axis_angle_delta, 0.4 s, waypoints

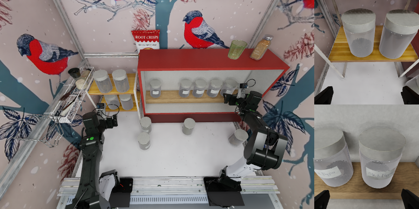R 485 -439 263, 96 4 -29, 3 -100 -2, 91. L 321 354 256, 90 0 -44, 0 -100 0, 92. Camera -123 66 883, 65 0 -76, -1 -100 0

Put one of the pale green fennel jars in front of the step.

right position: -7.1 14.8 -3.8; rotation: -0.06 0.05 1.00 14.1; gripper: 9.2
left position: 0.0 0.0 0.0; rotation: 0.21 -0.93 -0.31 0.1
